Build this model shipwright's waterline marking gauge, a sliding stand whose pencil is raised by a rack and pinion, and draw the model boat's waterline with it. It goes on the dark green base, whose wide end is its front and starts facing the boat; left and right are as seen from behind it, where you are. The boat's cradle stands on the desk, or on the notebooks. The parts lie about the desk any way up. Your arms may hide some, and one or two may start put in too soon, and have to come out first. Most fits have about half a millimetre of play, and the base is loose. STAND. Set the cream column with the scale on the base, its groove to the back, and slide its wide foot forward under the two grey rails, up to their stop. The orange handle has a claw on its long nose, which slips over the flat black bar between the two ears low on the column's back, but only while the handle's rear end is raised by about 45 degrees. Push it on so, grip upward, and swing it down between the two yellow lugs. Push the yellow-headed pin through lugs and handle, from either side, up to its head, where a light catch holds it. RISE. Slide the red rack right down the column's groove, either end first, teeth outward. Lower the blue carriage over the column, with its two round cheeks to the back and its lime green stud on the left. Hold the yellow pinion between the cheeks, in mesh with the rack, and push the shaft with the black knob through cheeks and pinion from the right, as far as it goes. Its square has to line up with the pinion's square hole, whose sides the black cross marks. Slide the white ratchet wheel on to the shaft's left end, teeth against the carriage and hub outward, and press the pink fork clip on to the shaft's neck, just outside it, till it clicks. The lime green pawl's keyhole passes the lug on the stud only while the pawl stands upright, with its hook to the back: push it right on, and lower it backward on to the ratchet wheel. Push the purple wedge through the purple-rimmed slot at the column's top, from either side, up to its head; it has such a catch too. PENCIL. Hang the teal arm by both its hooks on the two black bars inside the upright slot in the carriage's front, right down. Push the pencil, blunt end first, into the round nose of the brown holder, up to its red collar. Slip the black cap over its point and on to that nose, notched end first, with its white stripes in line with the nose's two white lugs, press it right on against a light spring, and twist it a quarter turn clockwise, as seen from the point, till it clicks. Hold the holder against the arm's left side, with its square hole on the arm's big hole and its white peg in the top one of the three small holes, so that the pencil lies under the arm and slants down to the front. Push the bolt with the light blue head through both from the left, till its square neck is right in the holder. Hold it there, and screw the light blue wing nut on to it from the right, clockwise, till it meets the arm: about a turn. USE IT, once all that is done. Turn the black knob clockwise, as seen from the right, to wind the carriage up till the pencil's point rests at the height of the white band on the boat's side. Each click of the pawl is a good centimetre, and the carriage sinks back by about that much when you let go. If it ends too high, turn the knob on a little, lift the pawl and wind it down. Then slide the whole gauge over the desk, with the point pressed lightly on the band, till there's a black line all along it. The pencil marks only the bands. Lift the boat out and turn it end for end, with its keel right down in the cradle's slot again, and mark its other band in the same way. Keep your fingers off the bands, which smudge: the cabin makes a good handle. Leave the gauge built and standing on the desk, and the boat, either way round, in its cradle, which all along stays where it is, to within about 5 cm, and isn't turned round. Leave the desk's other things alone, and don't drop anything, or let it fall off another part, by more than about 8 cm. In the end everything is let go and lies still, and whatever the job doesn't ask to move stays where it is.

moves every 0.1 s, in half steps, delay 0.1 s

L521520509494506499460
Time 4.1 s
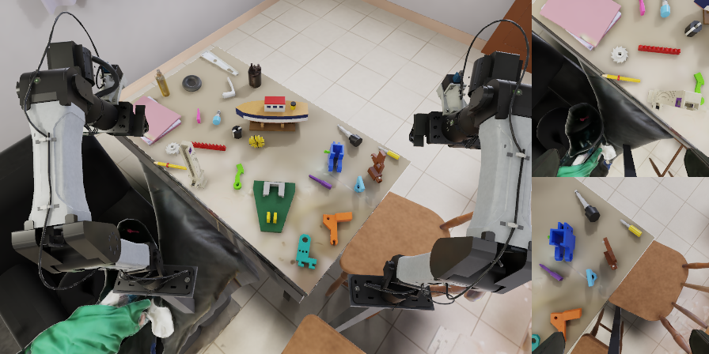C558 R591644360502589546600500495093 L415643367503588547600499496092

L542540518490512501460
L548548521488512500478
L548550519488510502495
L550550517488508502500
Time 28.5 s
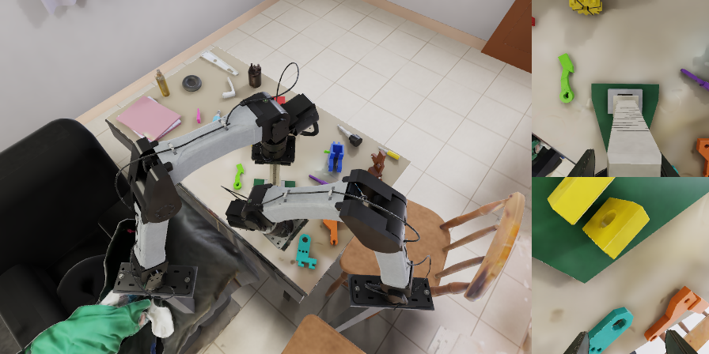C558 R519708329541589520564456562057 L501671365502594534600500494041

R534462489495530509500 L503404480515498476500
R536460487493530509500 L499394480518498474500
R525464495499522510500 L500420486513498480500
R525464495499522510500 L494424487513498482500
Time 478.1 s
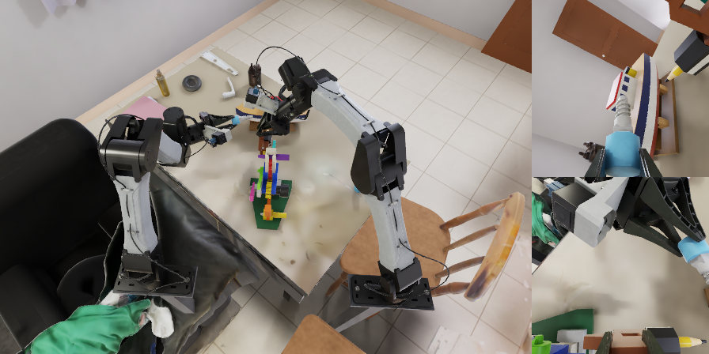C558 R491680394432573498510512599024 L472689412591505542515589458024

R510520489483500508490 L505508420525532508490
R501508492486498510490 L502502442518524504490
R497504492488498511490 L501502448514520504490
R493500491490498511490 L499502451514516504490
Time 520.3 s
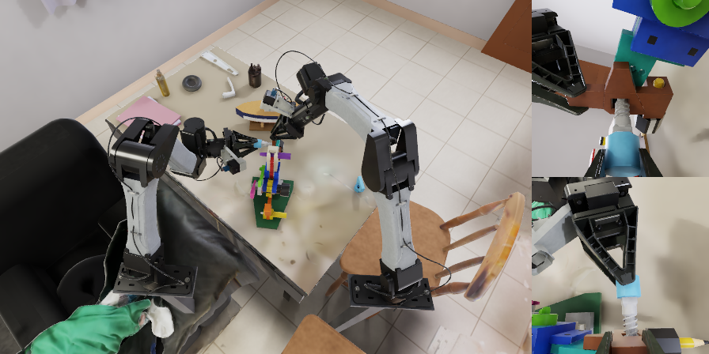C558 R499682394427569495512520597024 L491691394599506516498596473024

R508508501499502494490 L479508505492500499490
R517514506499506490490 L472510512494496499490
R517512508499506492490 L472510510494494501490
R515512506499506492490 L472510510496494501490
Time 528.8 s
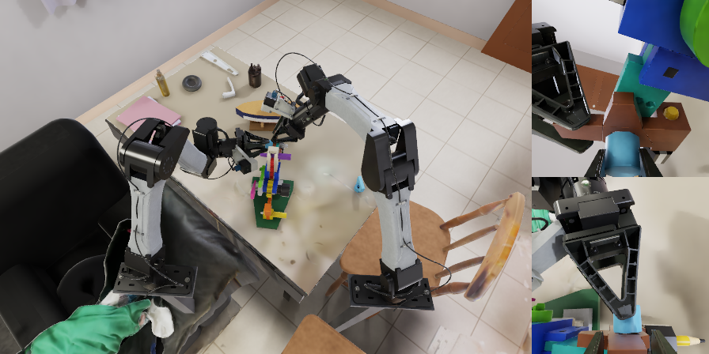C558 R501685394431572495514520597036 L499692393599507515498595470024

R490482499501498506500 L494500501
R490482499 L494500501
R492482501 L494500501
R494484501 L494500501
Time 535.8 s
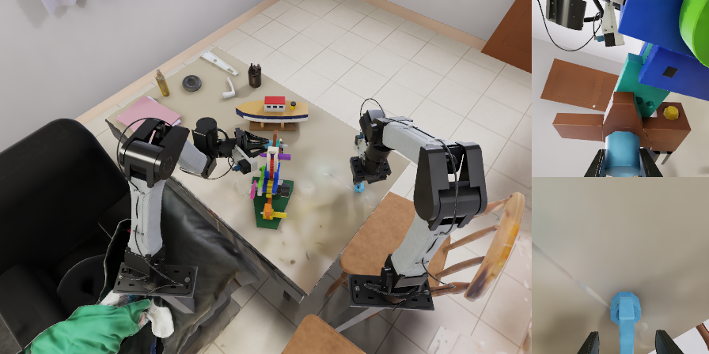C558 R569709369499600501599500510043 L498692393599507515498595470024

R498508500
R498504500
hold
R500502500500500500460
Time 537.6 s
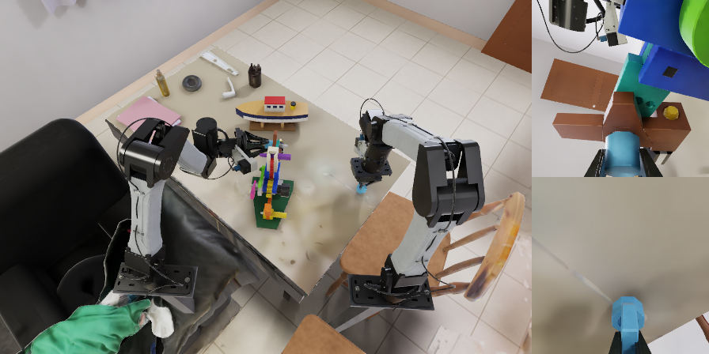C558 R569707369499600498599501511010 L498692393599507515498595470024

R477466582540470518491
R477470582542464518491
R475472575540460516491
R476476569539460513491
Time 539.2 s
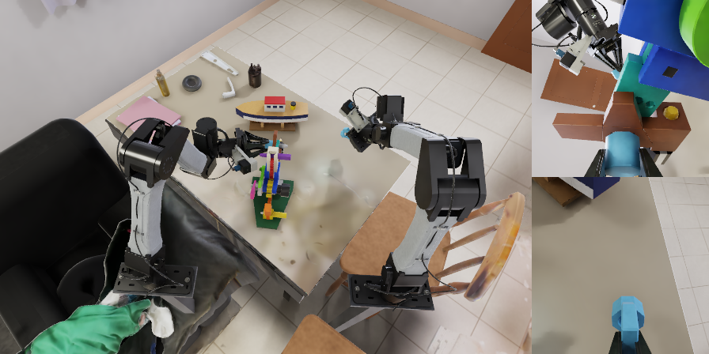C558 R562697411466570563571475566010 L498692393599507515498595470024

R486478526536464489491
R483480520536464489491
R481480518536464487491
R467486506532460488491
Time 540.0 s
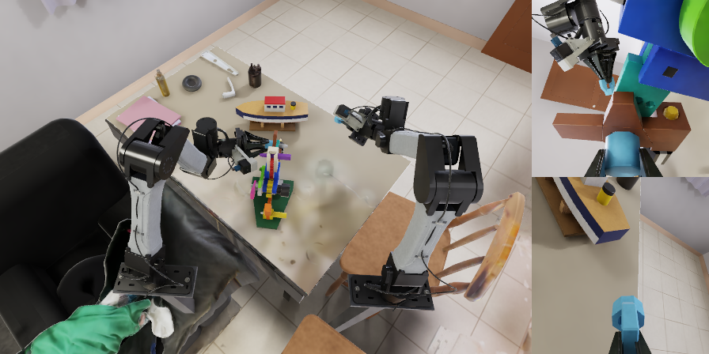C558 R556692417449548571543442569010 L498692393599507515498595470024

R436496479531450494491
R437498473531450494491
R435496471533452494491
R434496467533452492491
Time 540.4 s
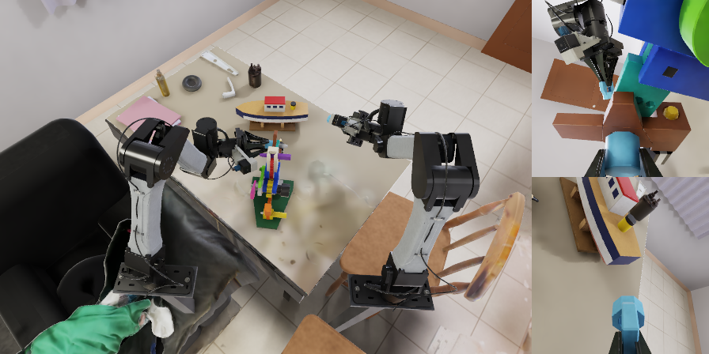C558 R551691416436537567527429565010 L498692393599507515498595470024

R433498462533452492491
R437496461535452495491
R439496459537452495491
R442498456535454495491
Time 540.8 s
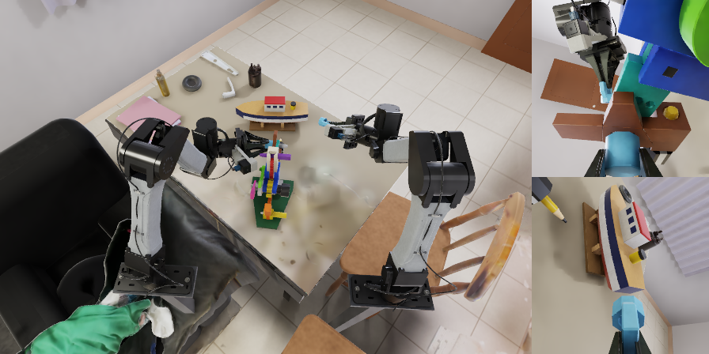C558 R544691412425528560512417555010 L498692393599507515498595470024

R442498454537454495491
R444498450537454495491
R449500448537456495491
R451500447539456497491
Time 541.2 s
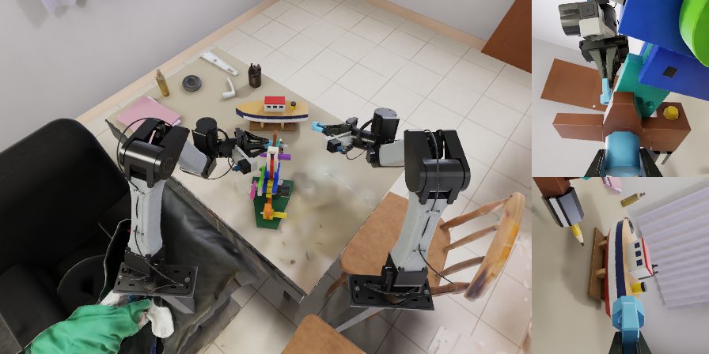C558 R538691407415520549501408539010 L498692393599507515498595470024

R451498445541456498491
R454502441539458497491
R456502439541458498491
R460502438540458500491
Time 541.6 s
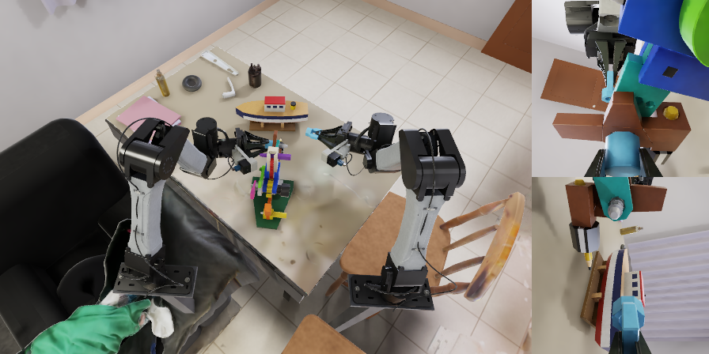C558 R533691400408513537494402518010 L498692393599507515498595470024

R462504438540460500491
R460504442534462501491
R458504450530468500491
R465502461522474501491
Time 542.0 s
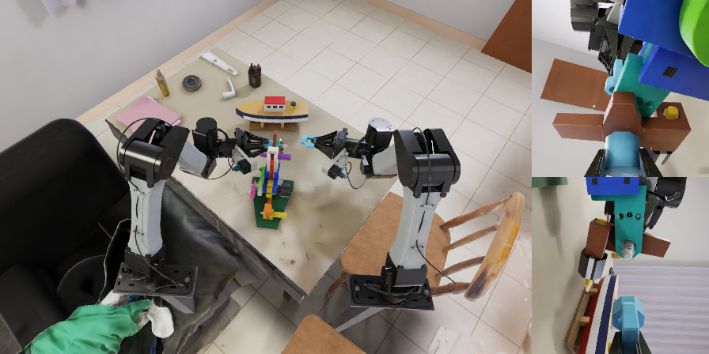C558 R529691393403507524492400497010 L498692393599507515498595470024

R468502471512482500491
R470502482508488501491
R468502485506490501491
R469504490502492500491
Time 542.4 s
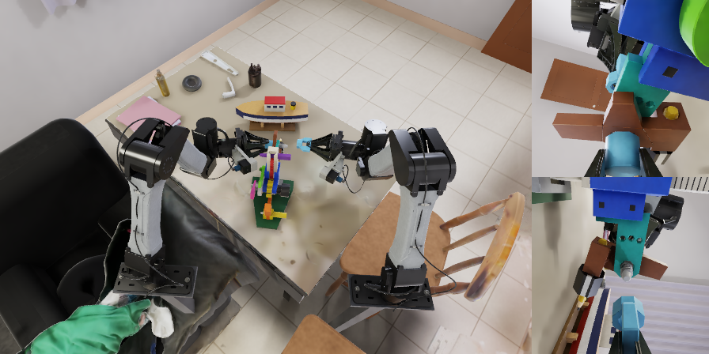C558 R526691391402505519493401490010 L498692393599507515498595470024

R469504492498494500491
R471500494500494500491
R476500499
R482500501
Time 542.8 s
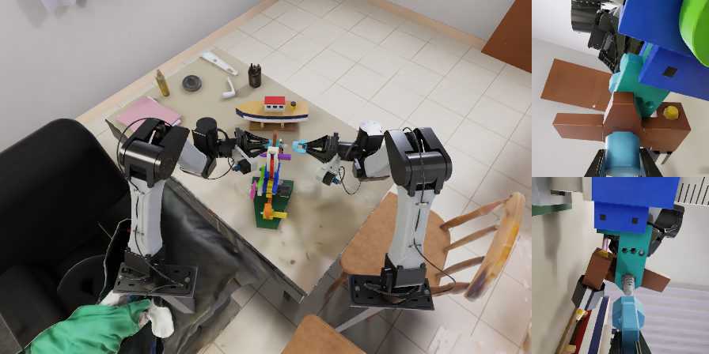C558 R523692389401506516493401490010 L498692393599507515498595470024

R486496502
R488494502
R487494504
R488494502
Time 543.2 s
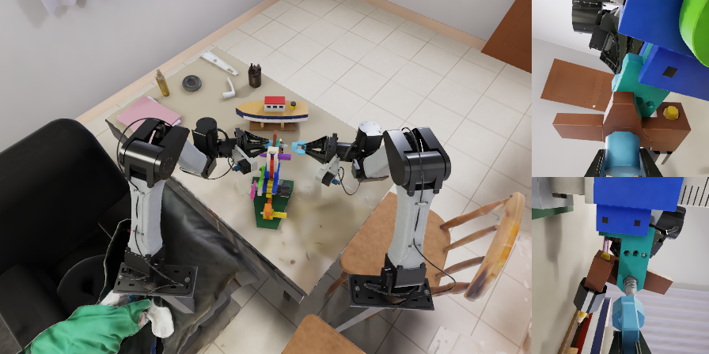C558 R523692389401506516493401491010 L498692393599507515498595470024

R489494505
R493494505
R497496506
hold
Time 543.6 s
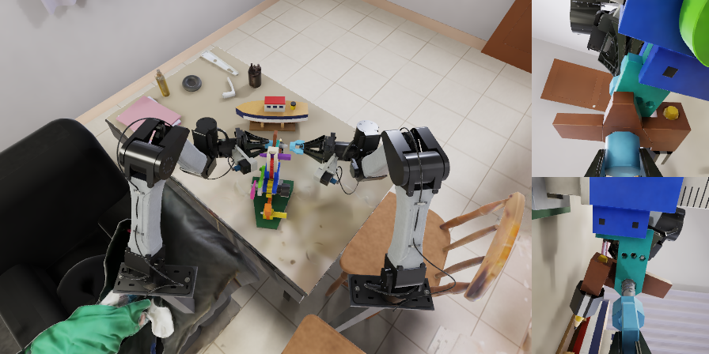C558 R522692390401505515493401490010 L498692393599507515498595470024

hold
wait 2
R501502496497504506491
R503504494493506509491
R503514490481506507491
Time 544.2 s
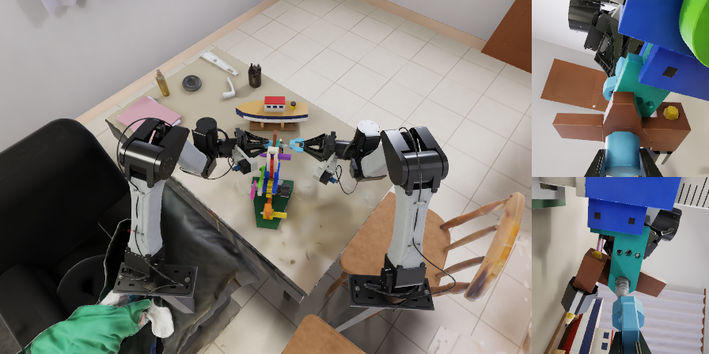C558 R521689390401501516496402483010 L498692393599507515498595470024

R504522488475504503491
R503516490484502502491
R501512492490502501491
R501512490490500499491
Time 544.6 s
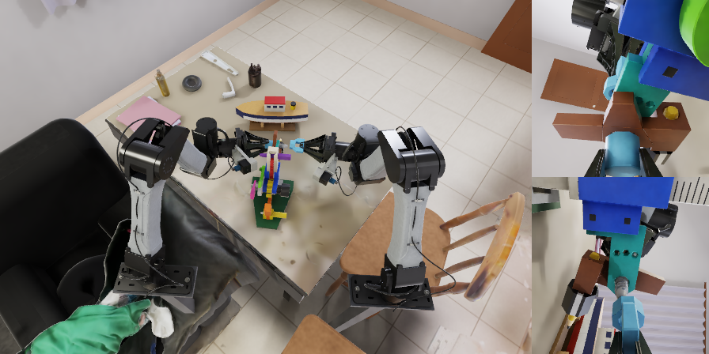C558 R521690390401501517497401490010 L498692393599507515498595470024

R501512490492500499491
R501506492
R501500496
hold
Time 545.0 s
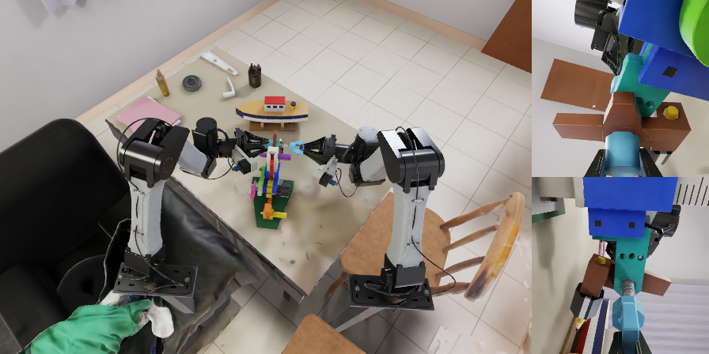C558 R522692389401502517497400494010 L498692393599507515498595470024

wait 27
R496498501
R490498503
R484498502
R485498504
R491498507
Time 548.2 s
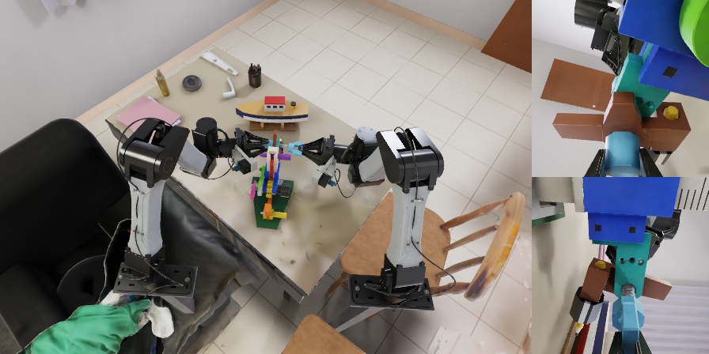C558 R520692388401502516497400493010 L498692393599507515498595470024

R497498508
R499498508
R499498508
R497498506
R497498506
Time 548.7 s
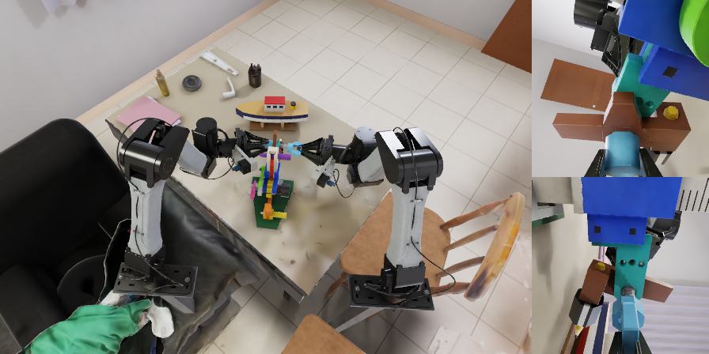C558 R520692389401502517497400493010 L498692393599507515498595470024

R497498506
R499498506
hold
hold
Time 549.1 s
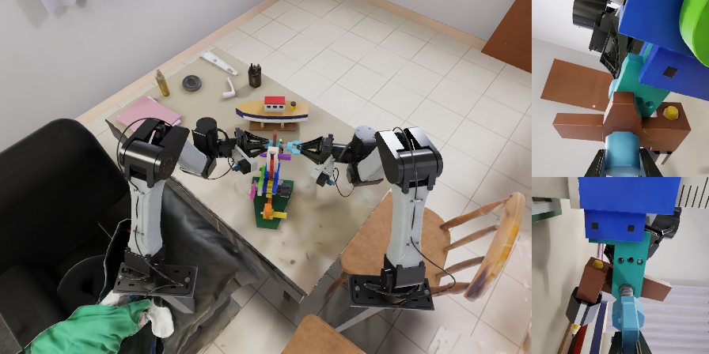C558 R519692389401502517497400492010 L498692393599507515498595470024

hold
hold
R498502500498498500491
R494502499
R492502499500496502491
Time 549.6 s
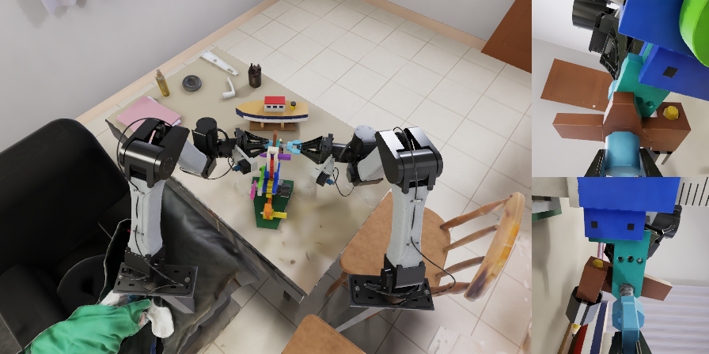C558 R519692390401502517497400493010 L498692393599507515498595470024

R490502499
R488506500
R484508502
R479508503
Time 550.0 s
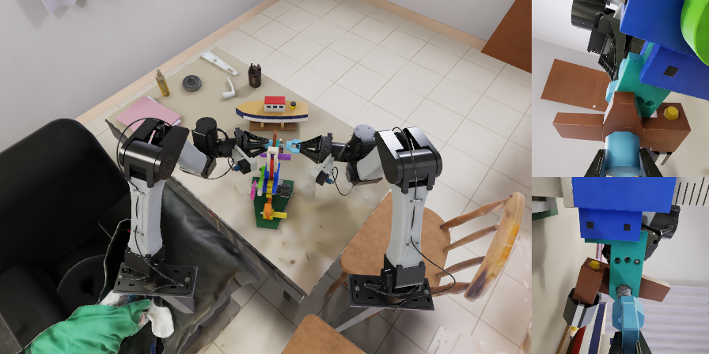C558 R518691390401501516498400493010 L498691393599507515498595470024

R477508503498498500491
R484508502
R488508500
R490508501
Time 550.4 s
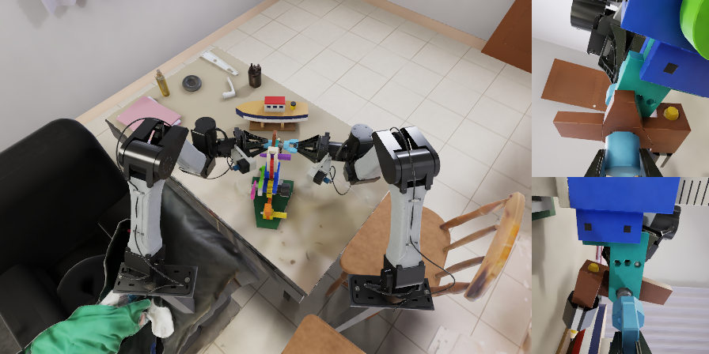C558 R517691390401501516498400493010 L498691393599507515498595470024

R490508501
R490508501
R490508499
R490508501
R490508499
R492506497
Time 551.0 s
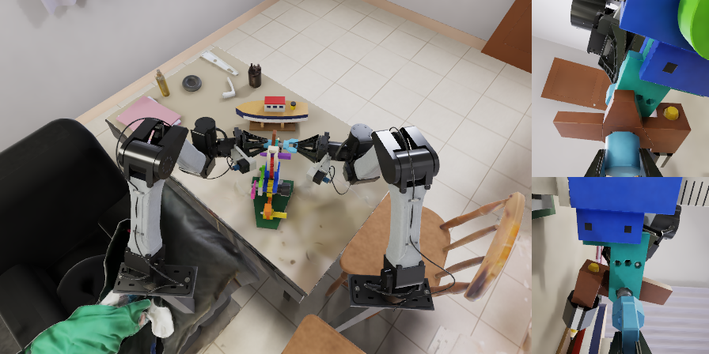C558 R517691391401501516498400493010 L497692394598507516498595470024

R494504497 L505498497
R494504497 L505498497
R494504497 L504498499
R494504497 L505498497
R494504497 L504498499
R494504497 L504498499
R494504497 L504498499
R494504497 L504498499
R494504497 L504498499
R494504497 L504498499
R498506498498498502491 L504498499
R500506498 L505498497
R502506498498496502491 L505498497
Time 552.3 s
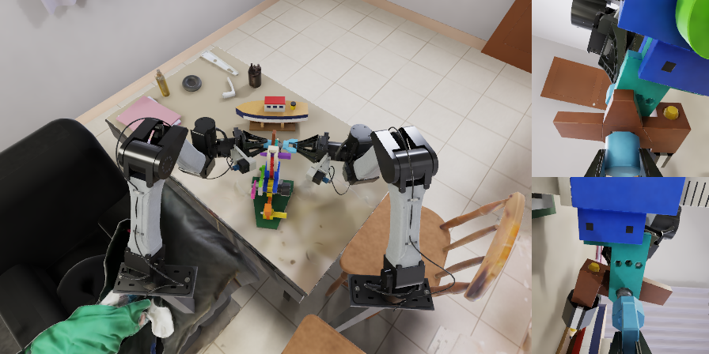C558 R516691391401501516498400492010 L497692394598507516498595470024

R506506499498494502491 L505498497
R508508499498494502491 L505498497
R512508498496494501491 L506498497
R512508498496496501491 L506498497
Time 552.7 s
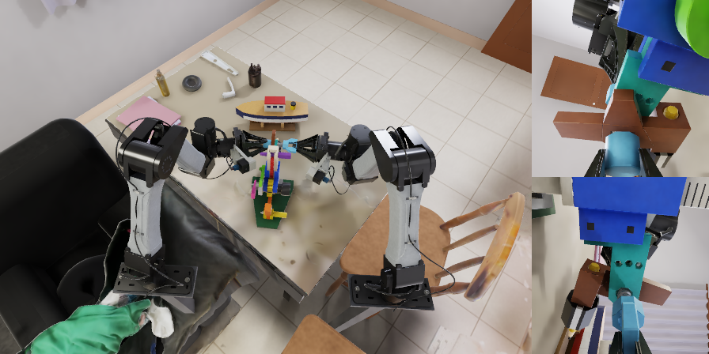C558 R516692391401499514499400491010 L497692394598507516498595469024

R510508497 L506498497
R510506497 L506498497
R510506497 L505498497
R510508497 L505498497
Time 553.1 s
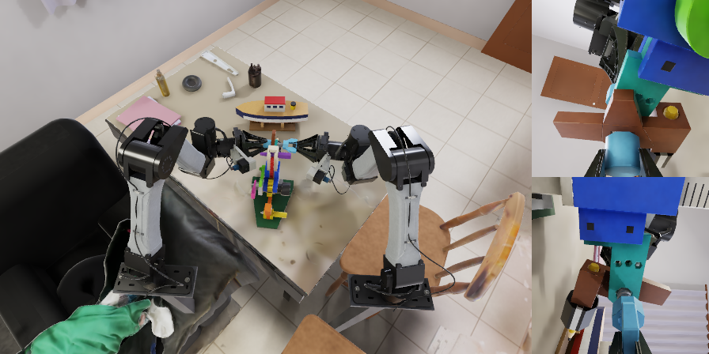C558 R516692391401499513500400492010 L497692394598507516498595469024

R510506497 L505498497
R508506499 L503498496
R506506499
R506504499
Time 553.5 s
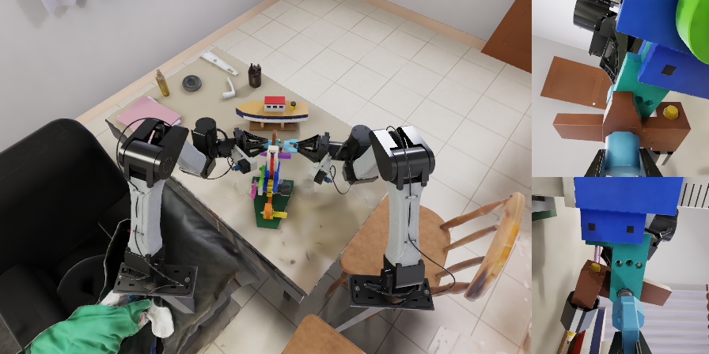C558 R517692390401499512500400493010 L498692393598507516498595470024

R506502501 L496498501
R506502501 L496498499
R506502501 L496498501
R504502501 L496498499
L496498499
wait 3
R498502498
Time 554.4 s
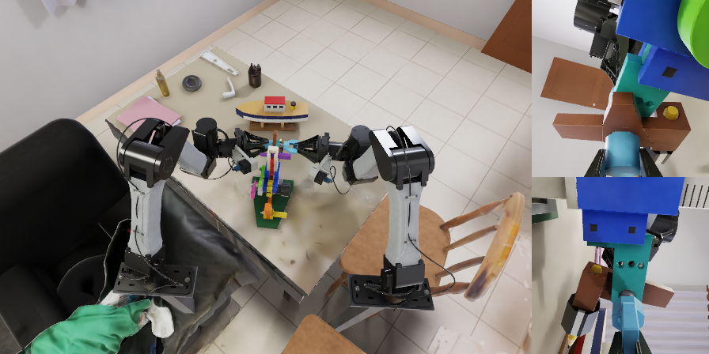C558 R517692390401499512500400493010 L498692393598507516498595470024

R496502499
R494502499
R494502501
R494500503
R494500503
R494500503
R494500503
R494500503
R495500503
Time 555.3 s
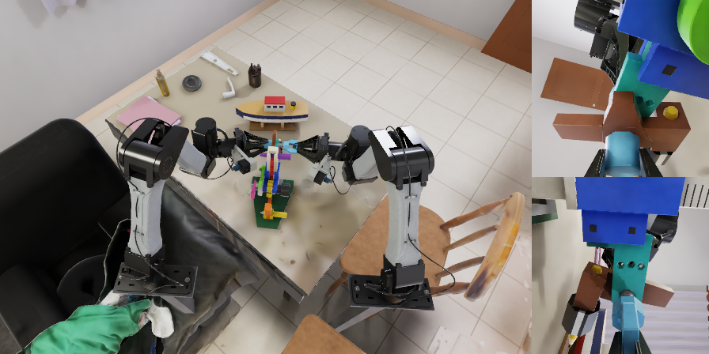C558 R516692390401499512500400493010 L498692393599507515498595470024

R495500503
R497498504
R497498504
R497498504
R497498504
hold
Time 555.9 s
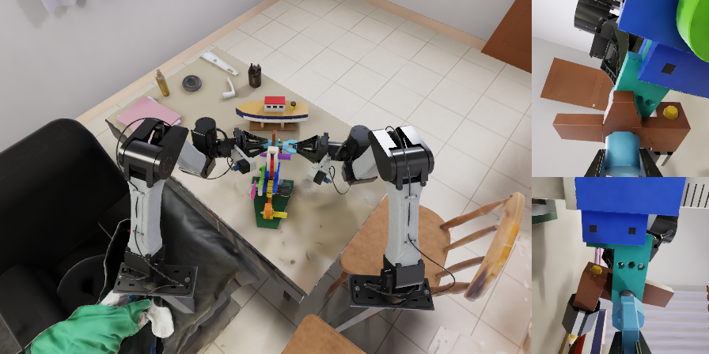C558 R516692390401499512500400493010 L498692393599507515498595470024

hold
hold
R498498502486500502491
R500500502469500504491
R504502501455500506491
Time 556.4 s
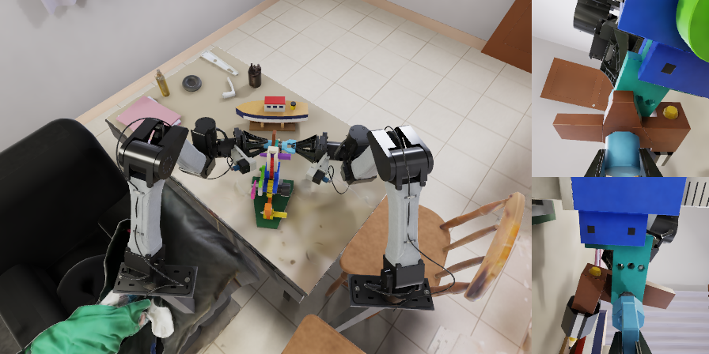C558 R515692391401499512501400497010 L498692393599507515498595470024

R504502501447500507491
R502502500442500508491
R502502498440500508491
R502502498440500508491
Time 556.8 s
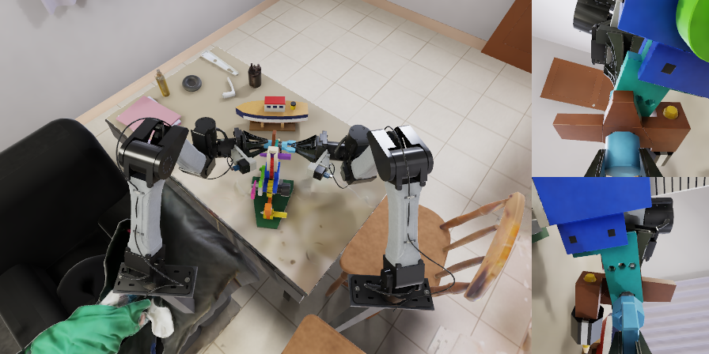C558 R515692391401499512504403523010 L498692393599507515498595470024

R502502498440500508491
R502502498440500508491
R502502498440500508491
R502502498440500508491
